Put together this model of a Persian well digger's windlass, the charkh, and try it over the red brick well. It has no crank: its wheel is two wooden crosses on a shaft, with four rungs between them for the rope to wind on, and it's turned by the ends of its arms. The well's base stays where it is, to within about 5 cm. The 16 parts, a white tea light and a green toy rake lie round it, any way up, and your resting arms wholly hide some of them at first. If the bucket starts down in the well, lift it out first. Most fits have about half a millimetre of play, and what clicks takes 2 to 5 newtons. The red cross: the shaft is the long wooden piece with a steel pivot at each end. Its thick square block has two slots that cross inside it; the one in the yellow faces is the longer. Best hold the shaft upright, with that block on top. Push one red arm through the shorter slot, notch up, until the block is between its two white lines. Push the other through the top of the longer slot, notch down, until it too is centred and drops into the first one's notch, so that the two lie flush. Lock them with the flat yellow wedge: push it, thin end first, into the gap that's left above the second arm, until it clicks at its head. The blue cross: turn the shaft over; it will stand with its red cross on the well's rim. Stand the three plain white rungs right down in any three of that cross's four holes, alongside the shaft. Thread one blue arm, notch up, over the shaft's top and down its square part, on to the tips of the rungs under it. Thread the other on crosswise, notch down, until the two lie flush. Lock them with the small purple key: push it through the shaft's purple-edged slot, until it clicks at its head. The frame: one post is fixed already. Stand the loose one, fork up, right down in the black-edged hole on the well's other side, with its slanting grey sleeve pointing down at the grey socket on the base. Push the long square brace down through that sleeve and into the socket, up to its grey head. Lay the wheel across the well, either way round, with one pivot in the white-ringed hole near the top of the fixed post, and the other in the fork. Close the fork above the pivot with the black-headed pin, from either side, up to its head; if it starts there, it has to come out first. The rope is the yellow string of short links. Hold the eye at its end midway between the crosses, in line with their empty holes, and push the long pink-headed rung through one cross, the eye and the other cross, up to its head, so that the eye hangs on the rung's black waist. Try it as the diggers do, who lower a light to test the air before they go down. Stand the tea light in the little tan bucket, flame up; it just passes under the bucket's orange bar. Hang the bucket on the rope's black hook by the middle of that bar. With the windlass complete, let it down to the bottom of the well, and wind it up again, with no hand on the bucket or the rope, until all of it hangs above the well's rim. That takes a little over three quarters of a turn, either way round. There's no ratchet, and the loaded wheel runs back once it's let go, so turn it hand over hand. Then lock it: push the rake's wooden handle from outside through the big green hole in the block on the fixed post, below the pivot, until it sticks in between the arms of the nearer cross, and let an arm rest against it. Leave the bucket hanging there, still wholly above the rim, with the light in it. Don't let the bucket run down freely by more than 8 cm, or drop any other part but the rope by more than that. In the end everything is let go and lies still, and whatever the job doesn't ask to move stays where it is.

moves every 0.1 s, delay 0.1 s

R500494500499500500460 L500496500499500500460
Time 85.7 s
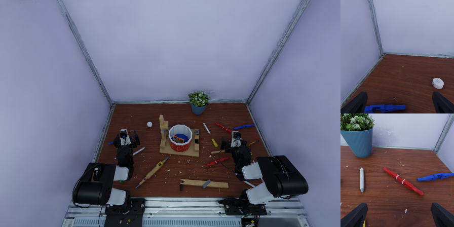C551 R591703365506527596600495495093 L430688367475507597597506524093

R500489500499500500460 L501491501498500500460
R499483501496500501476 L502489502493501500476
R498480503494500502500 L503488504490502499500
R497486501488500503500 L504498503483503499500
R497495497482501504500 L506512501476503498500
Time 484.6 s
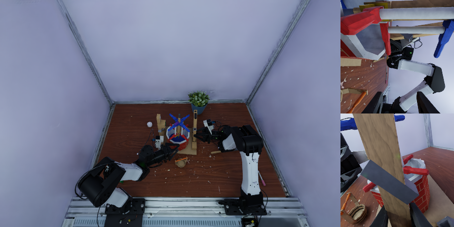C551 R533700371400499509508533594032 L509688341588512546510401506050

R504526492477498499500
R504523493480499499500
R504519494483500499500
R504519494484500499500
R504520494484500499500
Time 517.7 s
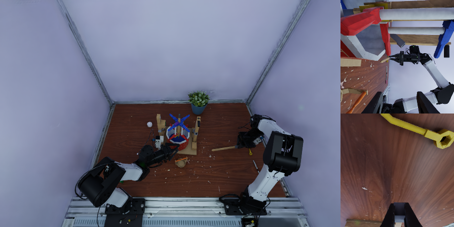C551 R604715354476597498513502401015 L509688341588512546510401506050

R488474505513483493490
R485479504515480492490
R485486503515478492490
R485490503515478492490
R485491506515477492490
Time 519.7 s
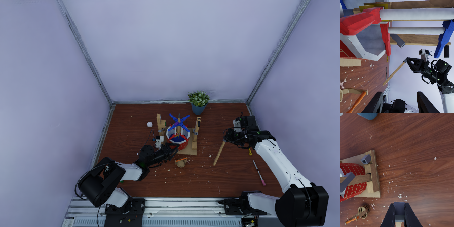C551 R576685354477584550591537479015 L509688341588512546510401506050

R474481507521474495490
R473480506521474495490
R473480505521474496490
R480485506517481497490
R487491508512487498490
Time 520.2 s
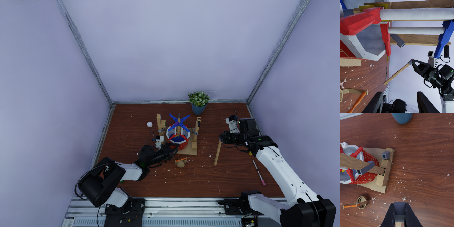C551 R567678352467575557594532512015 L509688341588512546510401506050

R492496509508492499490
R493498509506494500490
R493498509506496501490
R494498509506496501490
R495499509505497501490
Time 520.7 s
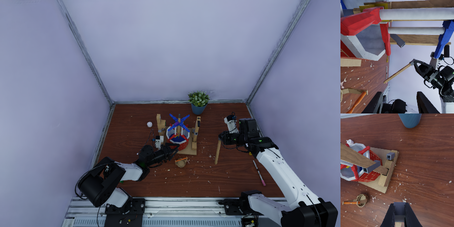C551 R566677353464573558593530520015 L509688341588512546510401506050

R496498507504498501490
R498499505
R499500503
hold
hold
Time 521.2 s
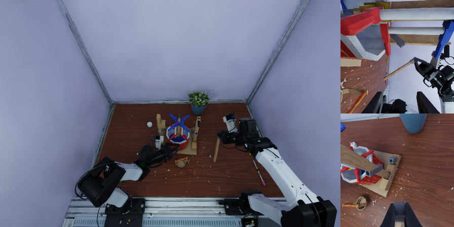C551 R565677355462570561592530524015 L509688341588512546510401506050

hold
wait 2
R494495496504494498490
R487489494509487497490
R481483492514482496490
R479478491517479496490
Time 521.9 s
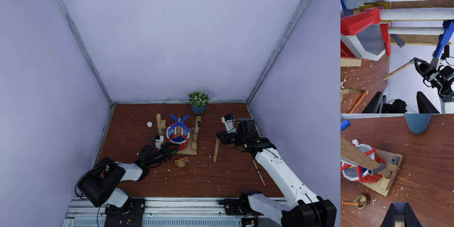C551 R562676354459569560591527531015 L509688341588512546510401506050

R478475491519478496490
R478475491520478496490
R478476490520478496490
R478477489520478496490
R479476488521478496490
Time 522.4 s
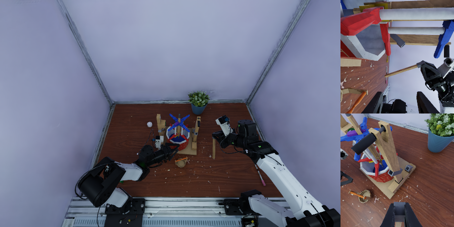C551 R554669350446559560580514558015 L509688341588512546510401506050

R479476488521478496490
R479476487522478497490
R479476486522478497490
R480477485522478497490
R480477484523479497490
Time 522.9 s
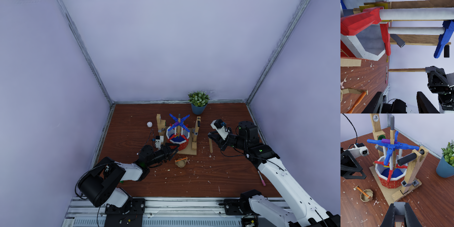C551 R546662346432548556561494579015 L509688341588512546510401506050

R480478483523479498490
R481478482523479498490
R482478483524479499490
R483479483524479499490
R483480482524479500490
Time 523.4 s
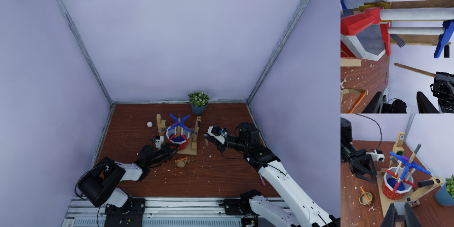C551 R539656341420537548539471587015 L509688341588512546510401506050

R484480481524479500490
R489484486518485501490
R490486486518485501490
R490488486518486501490
R492490488515488501490
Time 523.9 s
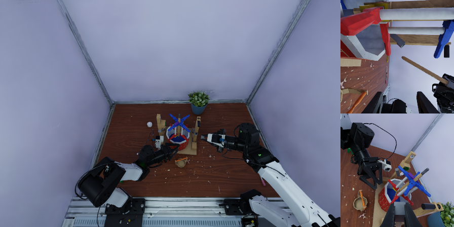C551 R534652336411527537520451585015 L509688341588512546510401506050

R492492490514488501490
R493494492514489501490
R495499495511491501490
R497504498507494501490
R498505501504496500490
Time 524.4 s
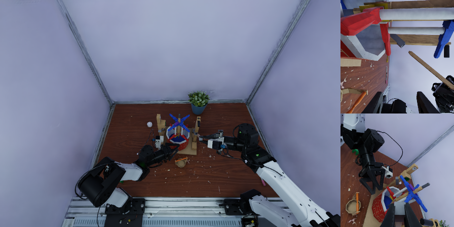C551 R531651333407521529510438578015 L509688341588512546510401506050

R499505503503497500490
R500502502
hold
hold
hold
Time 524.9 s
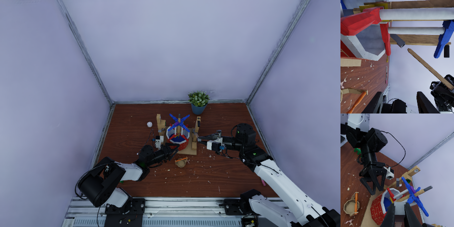C551 R530652333406521526507435576015 L509688341588512546510401506050

hold
hold
R502501501
hold
hold
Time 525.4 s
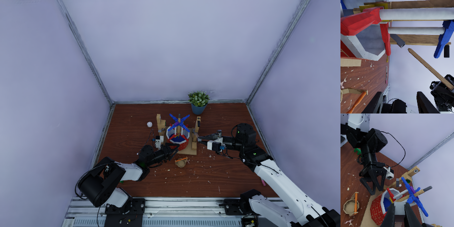C551 R530652333405520526507435576015 L509688341588512546510401506050

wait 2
R500501501
R500503502501501500490
R501504503
R501504505
R501504506
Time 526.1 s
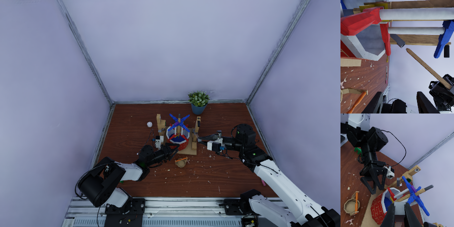C551 R530653334406520526507435576015 L509688341588512546510401506050

R500505506500501500490
R500504504
R499502503
R500500502
hold
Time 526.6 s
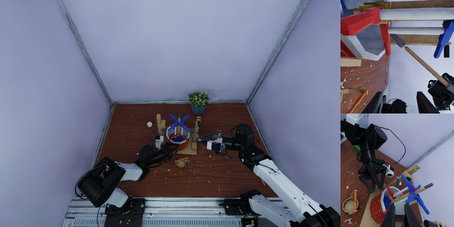C551 R530654335406520527507435576015 L509688341588512546510401506050

hold
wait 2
R499501502
hold
R500501502
R500502502
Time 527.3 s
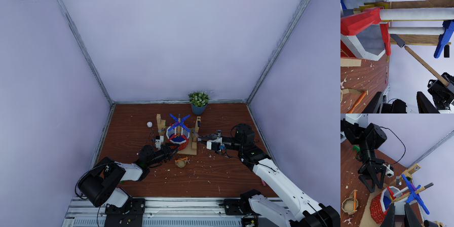C551 R530655335406520527507435576015 L509688341588512546510401506050

R500502503501500500490
R500503504
R500505506
R501508507
R501510507
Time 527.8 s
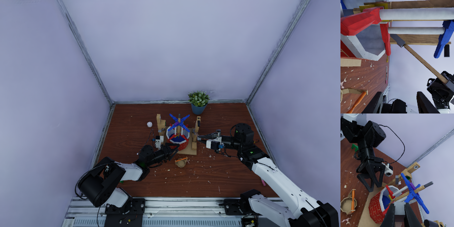C551 R530656337406520527508435576015 L509688341588512546510401506050

R501509506
R500505505
R500504504
R500505504
R501507504
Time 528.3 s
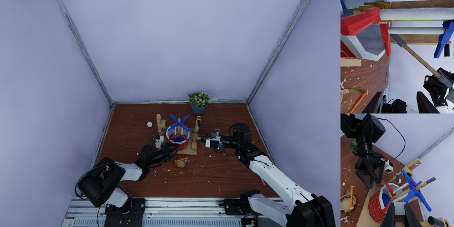C551 R531659340406521527508436576015 L509688341588512546510401506050

R501506503500499500490
R500503501
hold
hold
hold
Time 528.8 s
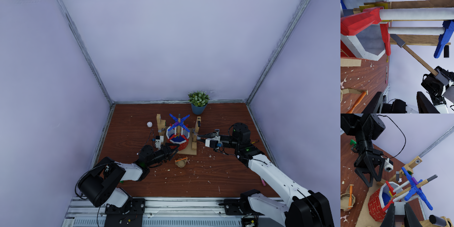C551 R531661341406521527508436576015 L509688341588512546510401506050

hold
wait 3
R500502503501500500509
R500504505
R500507508
R501508509
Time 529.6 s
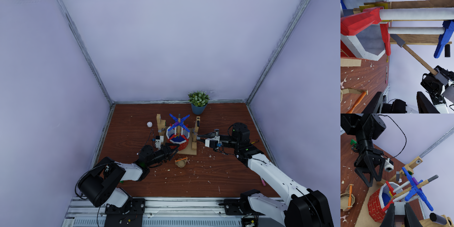C551 R531662342406521526507435576015 L509688341588512546510401506050

R502509509
R502508509
R502508508
R501506507
R501505505
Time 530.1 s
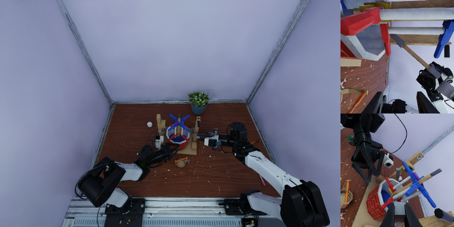C551 R531666345406521527507436576015 L509688341588512546510401506050

R501505505
R501506505500501500500
R502506505
R502505504
R502503503
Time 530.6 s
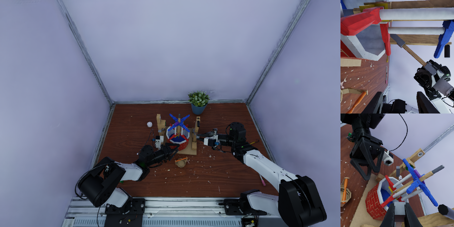C551 R532669347406521527507435576015 L509688341588512546510401506050

R501502502
hold
hold
R500503504
R500505507502500500500
R501509510
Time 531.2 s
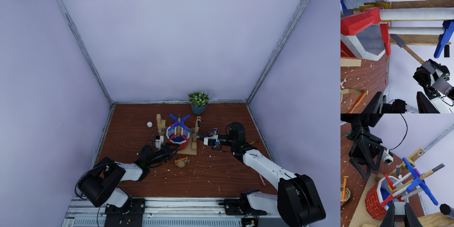C551 R532670348406521527508435576015 L509688341588512546510401506050

R502511511
R502511511
R502510511501500500500
R502511511
R502511511500501500500
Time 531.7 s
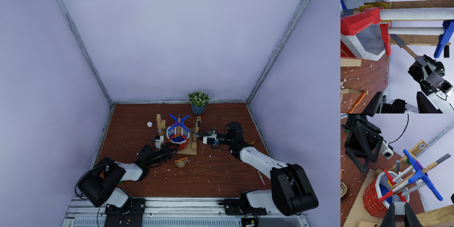C551 R532675352406521527508435576015 L509688341588512546510401506050

R502510511
R501509510
R501508509
R502508509
R502508509
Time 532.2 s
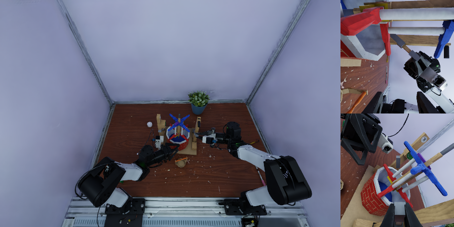C551 R533679355406521528508435576015 L509688341588512546510401506050

R501508509
R501509510
R501508510
R502506509
R501506508498502499500
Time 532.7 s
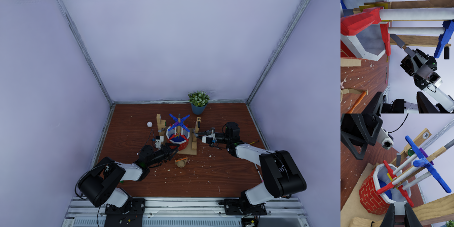C551 R533682358406520527508434575015 L509688341588512546510401506050

R501506508498502499500
R501507509498502499500
R501508509497502499500
R501505507498501499500
R500502505
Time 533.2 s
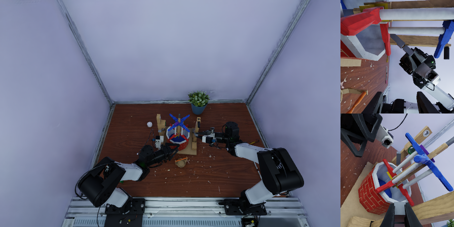C551 R533684359406520527507434575015 L509688341588512546510401506050

R500501504
R500501504
R500501504
R500501504
R500501503
R500500502
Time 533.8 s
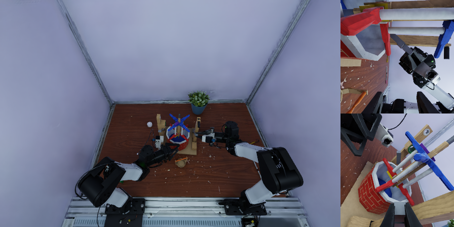C551 R533684359406520527507435575015 L509688341588512546510401506050

hold
hold
hold
hold
R500500501500500500514
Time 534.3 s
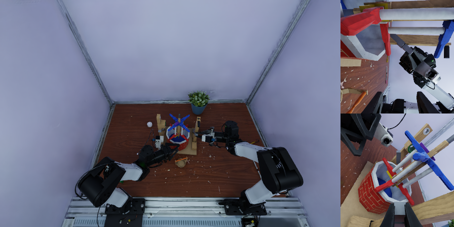C551 R533684360406521526507435576015 L509688341588512546510401506050

R500500500500500501510
hold
hold
hold
hold
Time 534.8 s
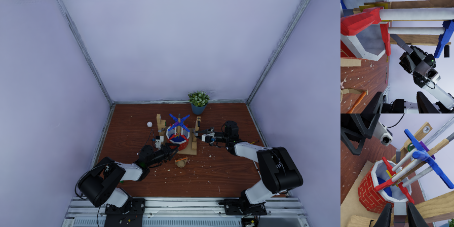C551 R533684360406521527508436576026 L509688341588512546510401506050

hold
hold
R500501498
R500502498
R500502498
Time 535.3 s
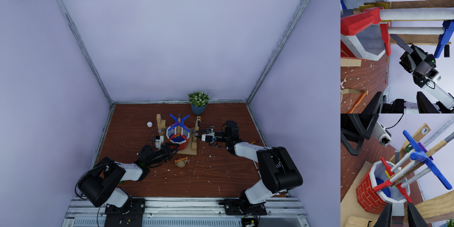C551 R533683360406520528508435575026 L509688341588512546510401506050

R500502498
R500502498
hold
hold
hold
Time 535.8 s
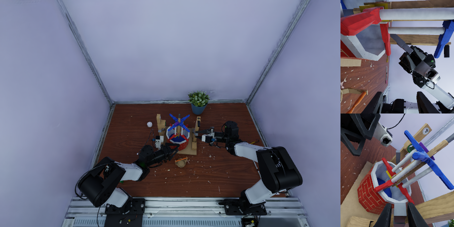C551 R533684360406520527508435576026 L509688341588512546510401506050

hold
R509498498
R518496495
R525493492
R526489488501500499500
R519486485500503496505
R513486484497507492505
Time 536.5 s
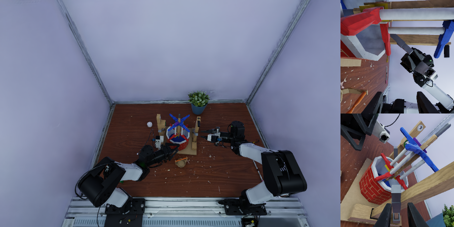C551 R542682359407520530511436576026 L509688341588512546510401506050

R507489484492512490500
R505493488489518487500
R504498491486522487500
R505501494483525488500
R508500497482527489500
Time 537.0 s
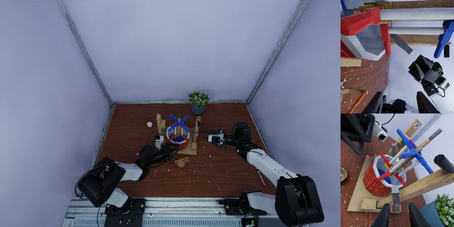C551 R543676353415531542516439578030 L509688341588512546510401506050

R511498499482529491500
R513494500484530493500
R514491500485530494500
R515489500486531496500
R516487500486531498500
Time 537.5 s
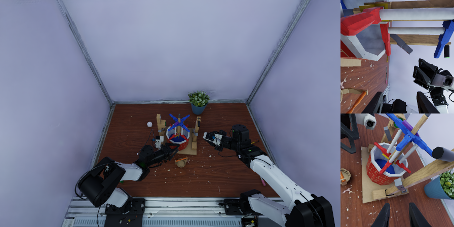C551 R544675351433548556534453581030 L509688341588512546510401506050

R517486500487532500500
R518484499488532501500
R517481499490532502500
R516478499491532503500
R515476499492532505500
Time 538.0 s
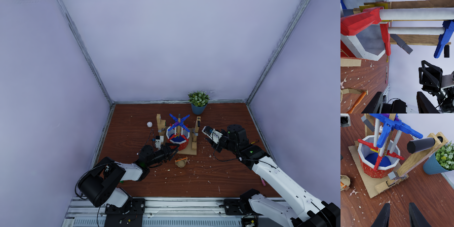C551 R547672350453559566560467573030 L509688341588512546510401506050

R515475499492532506500
R513476500492532507500
R512476500493532507500
R509476500494532507500
R507474500494532508500
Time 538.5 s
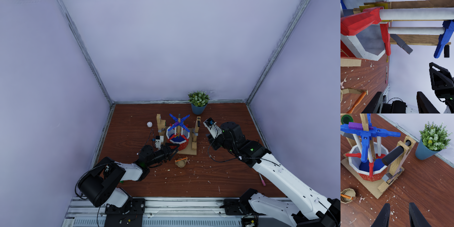C551 R547664349470564571583480552030 L509688341588512546510401506050

R504473501495533508500
R502472501496533508500
R497474501497533508500
R494475501497533507500
R492481502498530506500
